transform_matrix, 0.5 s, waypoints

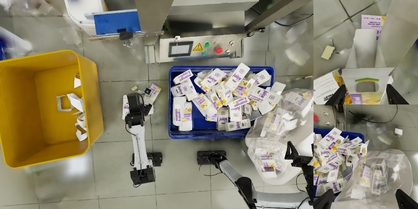R 218 -459 415, 75 -18 -64, -6 -98 20, 95. L 384 239 103, 23 -20 -95, -46 -88 8, 63. Camera 476 221 1063, -11 -6 -99, 0 -100 6
right matrix: 0.661 -0.062 0.748 0.218 0.108 -0.978 -0.176 -0.459 0.743 0.197 -0.640 0.415; gripper: 0.095
left matrix: 0.858 -0.461 0.226 0.384 -0.422 -0.884 -0.200 0.239 0.292 0.076 -0.953 0.103; gripper: 0.063

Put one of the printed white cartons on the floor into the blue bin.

right matrix: 0.665 -0.059 0.745 0.218 0.113 -0.978 -0.178 -0.459 0.739 0.202 -0.643 0.416
left matrix: 0.856 -0.464 0.229 0.384 -0.425 -0.883 -0.200 0.239 0.295 0.074 -0.953 0.116; gripper: 0.041
